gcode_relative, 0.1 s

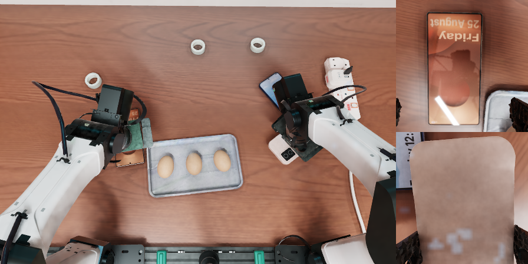R 296 -229 58, 13 -28 -95, -79 -61 7, 75. L 290 214 83, 33 6 -94, 19 -98 0, 95. Camera 64 35 785, 32 -1 -95, 0 -100 1

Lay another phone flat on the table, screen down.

T1 G91 G1 X-5.9 Y0.4 Z-5.8 A-0.1 B-0.2 C0.0 S69.0
T2 G91 G1 X2.2 Y-0.4 Z-6.2 A-0.2 B-0.4 C-0.2 S95.2
